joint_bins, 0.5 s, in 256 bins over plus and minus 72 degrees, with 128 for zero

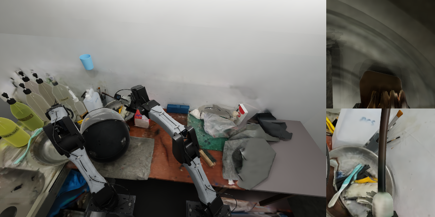R joints 43 137 131 -21 -11 -45, 473 253 227, 51 73 -45, 80 -20 56, 17. L joints 45 133 110 -64 -5 6, 318 571 40, -1 11 -99, 64 -77 -9, 40. Camera -119 0 837, 68 3 -73, 8 -100 3

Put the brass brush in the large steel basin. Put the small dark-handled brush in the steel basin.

128 128 128 128 128 128 0 128 128 127 129 128 128 153
